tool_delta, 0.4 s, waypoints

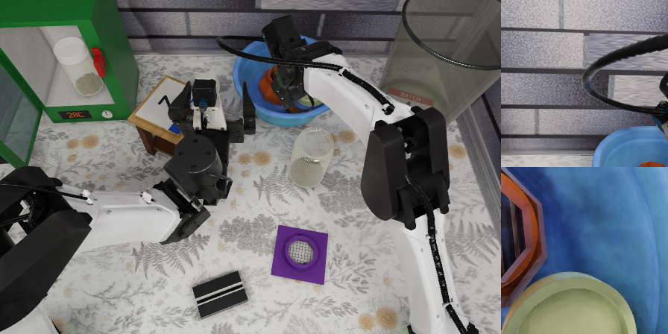R 148 611 570, 35 73 59, 79 -57 23, 93. L -51 475 423, 3 -12 99, 100 -3 -4, 93. Camera 709, 1 87 49, 100 -2 0

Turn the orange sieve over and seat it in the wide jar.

R498507489501496498501 L500500500500501500501
